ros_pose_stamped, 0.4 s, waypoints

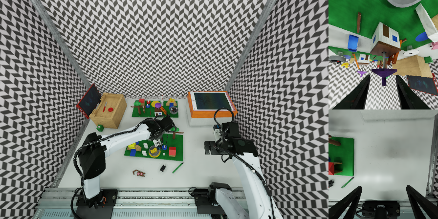R 208 -321 155, 35 0 -94, 0 -100 0, 90. L 341 33 130, 58 25 -77, -40 92 0, 51. Camera -47 -54 795, 64 1 -77, 0 -100 -1
right_pose: {position: {x: 0.2078, y: -0.3208, z: 0.1551}, orientation: {x: 0.984, y: 0.000, z: 0.179, w: 0.002}}
right_gripper: {position: 0.0905}
left_pose: {position: {x: 0.3410, y: 0.0328, z: 0.1304}, orientation: {x: -0.193, y: 0.921, z: 0.069, w: 0.330}}
left_gripper: {position: 0.0515}

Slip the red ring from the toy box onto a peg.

right_pose: {position: {x: 0.2077, y: -0.3208, z: 0.1550}, orientation: {x: 0.984, y: 0.000, z: 0.178, w: 0.001}}
right_gripper: {position: 0.0904}
left_pose: {position: {x: 0.3008, y: 0.0302, z: 0.1910}, orientation: {x: -0.247, y: 0.919, z: 0.036, w: 0.305}}
left_gripper: {position: 0.0519}
